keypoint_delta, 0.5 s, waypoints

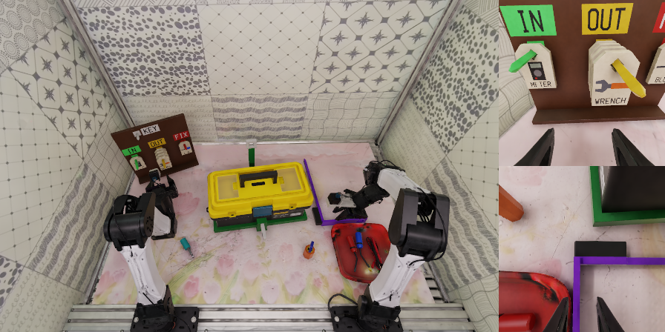R 307 830 428, -54 84 -6, -8 2 100, 28. L -375 807 576, -37 13 92, 93 2 37, 57. Camera 895, -2 78 62, 100 2 0

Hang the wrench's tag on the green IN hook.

R500500500500500504500500495 L526496535496493502490496494
